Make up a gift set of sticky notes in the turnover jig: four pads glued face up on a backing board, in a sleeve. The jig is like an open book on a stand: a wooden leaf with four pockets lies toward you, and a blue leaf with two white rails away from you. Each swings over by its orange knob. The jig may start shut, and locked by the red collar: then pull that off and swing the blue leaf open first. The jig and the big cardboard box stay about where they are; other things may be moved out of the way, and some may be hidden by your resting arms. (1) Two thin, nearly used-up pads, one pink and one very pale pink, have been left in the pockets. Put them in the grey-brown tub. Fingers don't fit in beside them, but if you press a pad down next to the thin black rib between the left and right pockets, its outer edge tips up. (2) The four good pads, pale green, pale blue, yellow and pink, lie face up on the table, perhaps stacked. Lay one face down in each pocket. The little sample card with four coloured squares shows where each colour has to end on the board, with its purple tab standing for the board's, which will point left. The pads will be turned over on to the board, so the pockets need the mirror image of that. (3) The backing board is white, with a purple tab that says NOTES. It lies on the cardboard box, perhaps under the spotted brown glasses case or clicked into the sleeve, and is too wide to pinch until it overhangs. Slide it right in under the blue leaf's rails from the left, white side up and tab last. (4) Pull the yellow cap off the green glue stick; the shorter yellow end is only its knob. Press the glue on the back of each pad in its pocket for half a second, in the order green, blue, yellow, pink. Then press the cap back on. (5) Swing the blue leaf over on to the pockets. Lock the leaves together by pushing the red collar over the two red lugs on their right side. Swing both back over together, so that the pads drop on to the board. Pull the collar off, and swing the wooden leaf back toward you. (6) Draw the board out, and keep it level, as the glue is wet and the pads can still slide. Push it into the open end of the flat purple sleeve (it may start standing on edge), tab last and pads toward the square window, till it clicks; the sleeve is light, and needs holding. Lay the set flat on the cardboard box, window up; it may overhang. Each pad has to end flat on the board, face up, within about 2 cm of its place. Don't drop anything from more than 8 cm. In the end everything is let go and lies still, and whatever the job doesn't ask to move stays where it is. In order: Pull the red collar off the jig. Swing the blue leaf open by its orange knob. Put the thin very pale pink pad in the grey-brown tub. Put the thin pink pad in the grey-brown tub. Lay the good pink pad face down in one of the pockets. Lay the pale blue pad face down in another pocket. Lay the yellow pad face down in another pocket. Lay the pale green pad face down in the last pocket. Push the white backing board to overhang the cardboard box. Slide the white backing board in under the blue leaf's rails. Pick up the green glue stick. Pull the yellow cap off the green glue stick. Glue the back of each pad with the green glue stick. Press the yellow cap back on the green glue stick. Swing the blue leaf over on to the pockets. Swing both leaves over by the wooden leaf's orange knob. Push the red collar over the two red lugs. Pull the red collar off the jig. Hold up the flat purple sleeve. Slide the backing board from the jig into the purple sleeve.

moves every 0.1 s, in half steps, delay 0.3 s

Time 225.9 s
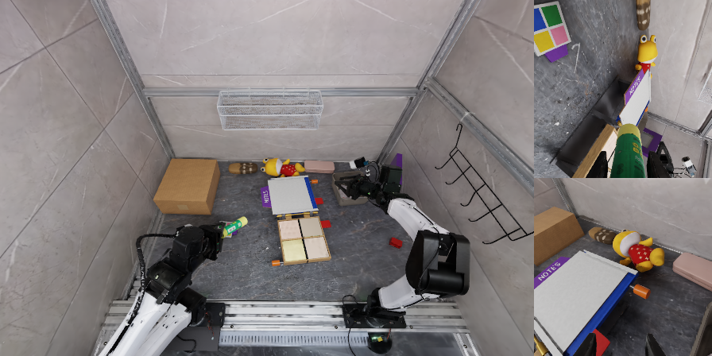C550 R571670388432536564572522565036 L462670336532551580512414550029

R481576542524442406500 L358566422411426512490
R484576536519438410500 L372556421414432507490
R485576532516434413500 L378546421415436502490
R490568520510444426500 L383540423416436495490
